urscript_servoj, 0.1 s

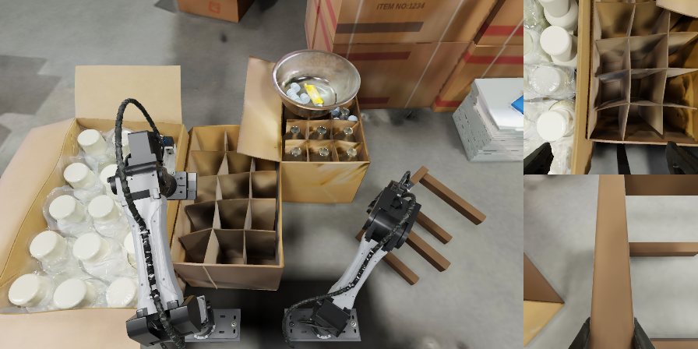R joints -35 137 71 25 8 10, 433 -504 270, 52 -55 -66, -74 -67 -4, 30. L joints 14 78 99 -83 5 12, 281 225 635, 47 3 -88, 3 -100 -2, 93. Camera -108 3 1286, 55 0 -84, 0 -100 0
servoj([-0.6104, 2.3896, 1.2325, 0.4303, 0.1477, 0.1782]) # right
rq_move(173) # right
servoj([0.2417, 1.3598, 1.7243, -1.4474, 0.0892, 0.2027]) # left
rq_move(0) # left

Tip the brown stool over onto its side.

servoj([-0.6745, 2.3028, 1.0666, 0.5544, -0.0255, -0.0104]) # right
rq_move(255) # right
